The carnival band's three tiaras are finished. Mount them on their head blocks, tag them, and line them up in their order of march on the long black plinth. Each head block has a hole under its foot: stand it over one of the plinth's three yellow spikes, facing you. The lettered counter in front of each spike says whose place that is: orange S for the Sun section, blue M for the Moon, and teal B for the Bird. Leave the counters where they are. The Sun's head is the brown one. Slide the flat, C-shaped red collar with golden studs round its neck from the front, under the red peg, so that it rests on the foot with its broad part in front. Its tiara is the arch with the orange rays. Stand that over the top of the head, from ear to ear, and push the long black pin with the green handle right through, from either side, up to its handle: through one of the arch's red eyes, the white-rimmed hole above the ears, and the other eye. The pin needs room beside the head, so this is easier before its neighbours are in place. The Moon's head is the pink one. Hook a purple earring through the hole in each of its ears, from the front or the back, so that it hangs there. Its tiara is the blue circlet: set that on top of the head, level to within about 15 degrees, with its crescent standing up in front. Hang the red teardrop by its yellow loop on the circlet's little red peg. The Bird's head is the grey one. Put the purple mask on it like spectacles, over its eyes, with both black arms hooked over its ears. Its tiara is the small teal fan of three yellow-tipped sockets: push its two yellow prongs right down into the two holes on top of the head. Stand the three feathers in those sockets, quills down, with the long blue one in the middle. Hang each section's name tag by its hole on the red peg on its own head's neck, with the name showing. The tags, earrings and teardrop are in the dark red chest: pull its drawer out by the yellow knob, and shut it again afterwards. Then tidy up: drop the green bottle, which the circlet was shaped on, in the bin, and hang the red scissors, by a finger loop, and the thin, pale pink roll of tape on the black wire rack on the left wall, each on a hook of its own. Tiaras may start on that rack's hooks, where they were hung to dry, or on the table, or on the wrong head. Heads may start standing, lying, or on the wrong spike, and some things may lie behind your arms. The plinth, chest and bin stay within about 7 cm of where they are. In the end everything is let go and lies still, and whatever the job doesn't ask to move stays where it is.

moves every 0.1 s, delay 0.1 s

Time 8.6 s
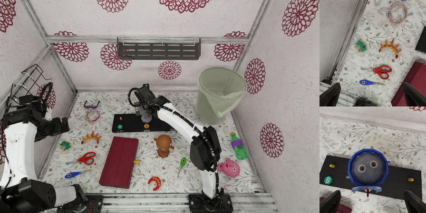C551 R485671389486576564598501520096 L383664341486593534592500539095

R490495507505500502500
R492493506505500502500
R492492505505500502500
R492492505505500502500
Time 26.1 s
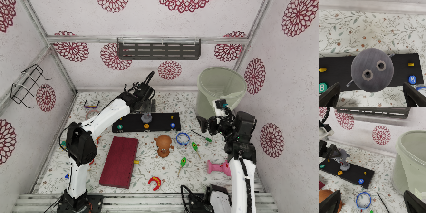C551 R555645357462534586592502540095 L481678391508581558600492498095

L501516515
L499513513
L498509511
L498506508
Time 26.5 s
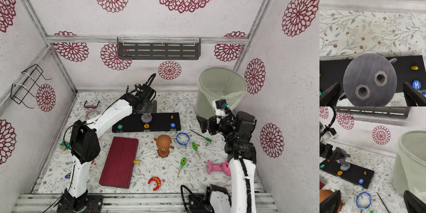C551 R555645357462534586592502540095 L481683395508581559600492498095

L498508507500500500500
L498510506
L497512506
L497511506499500501500
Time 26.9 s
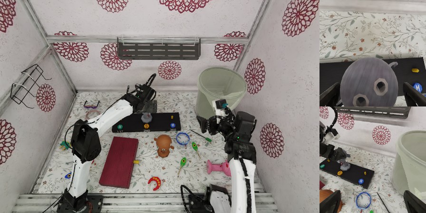C551 R555645357462534586592502540095 L482685396508580559600492498095

L496508505
L496506504
L497503503
L497502503
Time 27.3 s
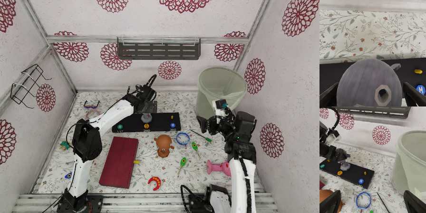C551 R555645357462534586592502540095 L482686397507581559600493497095

L497502503499500499477
L497501502499499499477
L499501501499500499487
L499502500499500499489
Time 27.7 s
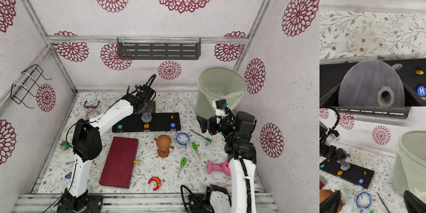C551 R555645357462534586592502540095 L481686397507581559600493498083

L499502500499500499489
L499501500499500499489
L499502500
hold
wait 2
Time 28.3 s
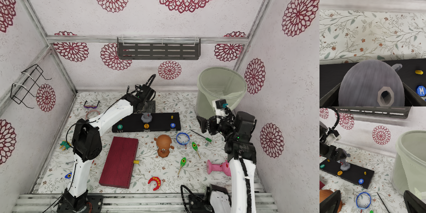C551 R555645357462534586592502540095 L481686398507581558600493498083

L498491497498500501490
L496480494497500502490
L497467495498502502490
L499454495500504501490
L487448495503512500490
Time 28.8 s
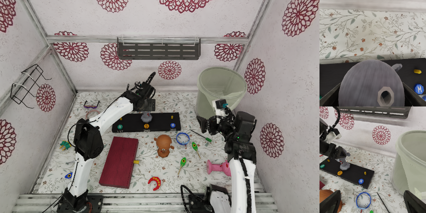C551 R555645357462534586592502540095 L481681398508583556600492497083

L475449496505520500490
L462462494505523501490
L457462493507523499490
L466459493510522497490
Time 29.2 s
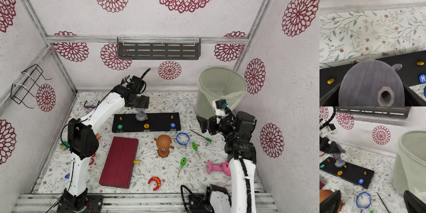C551 R555645357462534586592502540095 L467679398514586549598493483083

L474459494512523496490
L477464495512523496490
L475469494511523496490
L474472495511521497490
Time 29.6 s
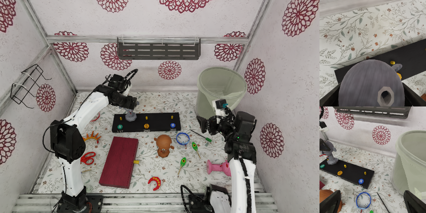C551 R555645357462534586592502540095 L454678397524586545594491467083

L477472497511518497490
L485472497512517497490
L492471497512515497490
L498470496511513497490
